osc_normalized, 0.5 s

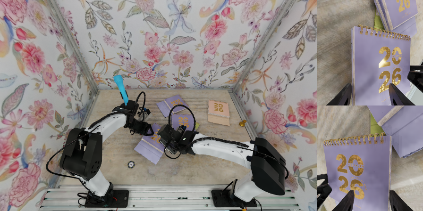R 253 17 97, 44 26 -86, -52 -71 -48, 52. L 310 115 97, 3 -59 -81, -45 -73 52, 54. Camera -61 60 798, 64 0 -77, 0 -100 0

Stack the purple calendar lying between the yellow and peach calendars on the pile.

[0.223, -0.333, 0.105, -0.029, -0.053, 0.357, -0.11, 0.187, -0.338, 0.101, -0.022, -0.006, 0.266, -0.16]
